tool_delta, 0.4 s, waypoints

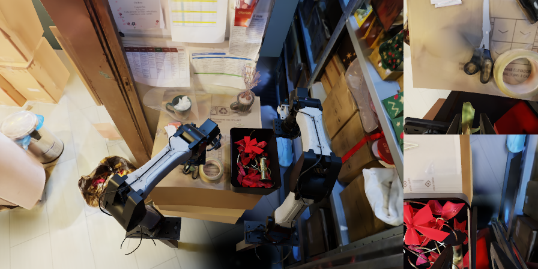R 323 838 469, -8 99 12, 100 8 -4, 41. L -44 817 350, -13 97 19, 99 13 0, 22. Camera 979, 0 87 49, 100 -1 0

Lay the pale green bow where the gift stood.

R420454508470521496501 L522424542497495504478
